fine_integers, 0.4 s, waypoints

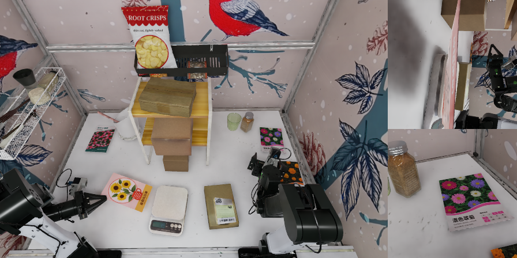R 350 -360 121, 93 -30 -22, -32 -95 -5, 92. L 196 293 95, 44 -85 -29, 10 -27 96, 2. Camera -128 -56 876, 65 0 -76, -1 -100 -1
35019,-35983,12115,22908,-4289,18533,9176,19642,29265,9475,18312,4093,3584,222

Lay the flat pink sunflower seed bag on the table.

35022,-35985,12122,22905,-4290,18535,9180,18591,31721,5029,18522,4947,3471,1452
